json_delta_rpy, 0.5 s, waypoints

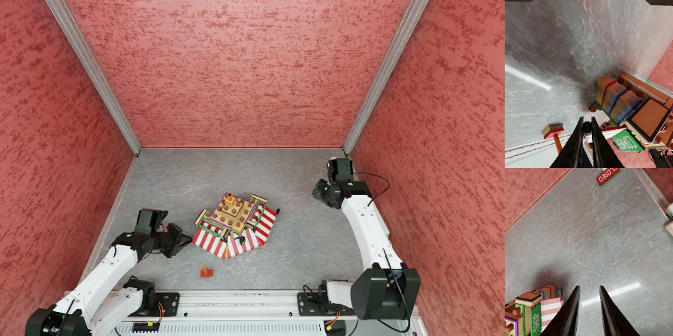R 325 -306 188, 50 0 -86, -44 -86 -26, 27. L 199 191 75, 33 -54 -77, 73 -37 57, 11. Camera -122 -36 893, 63 -1 -77, -1 -100 1

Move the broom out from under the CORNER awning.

{"right": {"position": {"x": 2.1, "y": 0.4, "z": 0.1}, "rotation": {"roll": 0.1, "pitch": -0.4, "yaw": 0.2}}, "left": {"position": {"x": -0.4, "y": -0.5, "z": 0.2}, "rotation": {"roll": -0.2, "pitch": 0.0, "yaw": -0.1}, "grip": 0.34}}
